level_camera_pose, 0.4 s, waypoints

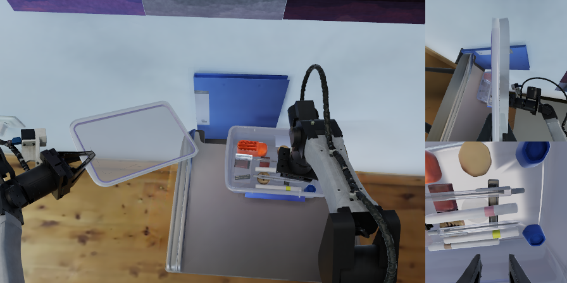R 189 840 308, 1 100 3, 98 0 -21, 30. L -271 665 286, 63 42 65, 40 -90 19, 9. Camera 919, -2 90 43, 100 2 0
R547710327501600503598500479030 L432666322563542565540410519009

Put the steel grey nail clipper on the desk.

R547720326499600494598500480030 L432666322563542565540410520000
